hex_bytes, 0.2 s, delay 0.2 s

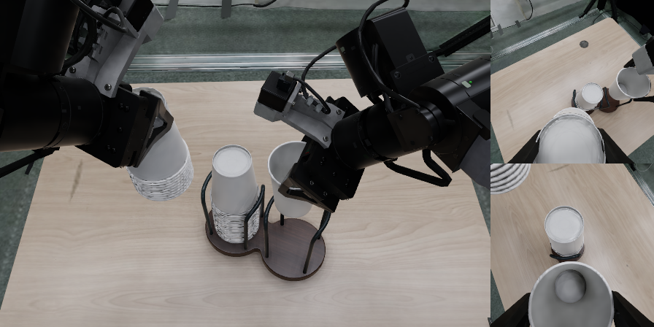R 53 481 323, -53 80 27, 43 -2 90, 76. L -117 366 313, 35 72 59, 86 0 -51, 50. Camera 718, -2 83 56, 100 3 0

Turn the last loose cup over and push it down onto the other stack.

77B8C46C291E8D4B3632783185C82C83480D803800
